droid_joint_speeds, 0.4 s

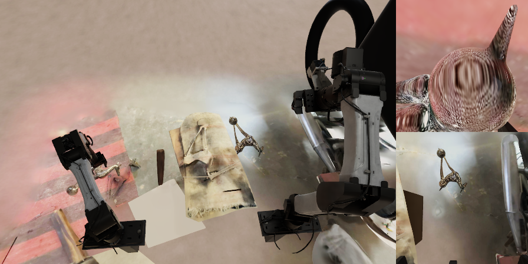R joints -13 76 99 -83 -6 -12, 278 -354 615, 50 -1 -87, 1 -100 1, 95. L joints 28 178 126 -46 0 -4, 391 521 31, -13 -7 -99, 53 -85 -1, 67. Camera -189 27 1196, 56 -3 -83, -7 -100 0

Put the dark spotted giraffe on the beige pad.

[0.00, 0.00, 0.00, 0.00, 0.00, 0.00, 0.00, 0.00, -0.52, -0.45, -0.06, 0.00, 0.00, 0.28]
